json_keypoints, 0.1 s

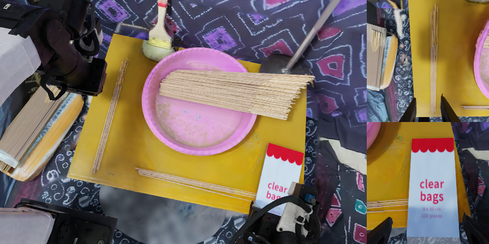R 132 -126 46, 60 -1 -80, -9 -99 -6, 91. L 303 301 121, 14 -1 -99, 1 -100 1, 30. Camera 85 60 675, 31 6 -95, 20 -98 0
{"right": {"points": [59.2, -125.3, 141.0, 136.8, -70.8, 48.9, 126.8, -181.1, 42.1]}, "left": {"points": [286.9, 302.4, 240.3, 303.4, 276.2, 121.7, 302.9, 325.8, 121.1]}}

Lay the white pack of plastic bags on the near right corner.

{"right": {"points": [67.0, -134.0, 195.6, 146.9, -77.4, 106.5, 137.3, -188.3, 97.4]}, "left": {"points": [286.8, 302.4, 240.3, 303.4, 276.0, 121.8, 302.9, 326.0, 121.1]}}
